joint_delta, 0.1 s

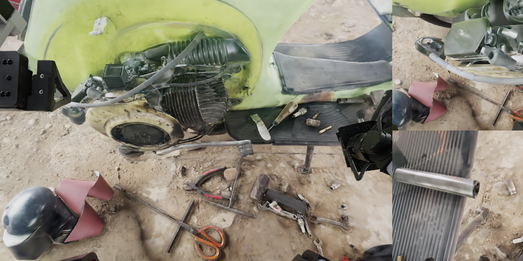R joints -28 77 43 -19 12 52, 285 -393 296, 42 -44 -79, -91 -21 -36, 37. L joints 14 76 98 -85 7 11, 268 257 506, 45 0 -89, 1 -100 0, 92. Camera 55 0 755, 52 0 -86, 0 -100 0

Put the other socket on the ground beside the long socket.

R620541649242594745500
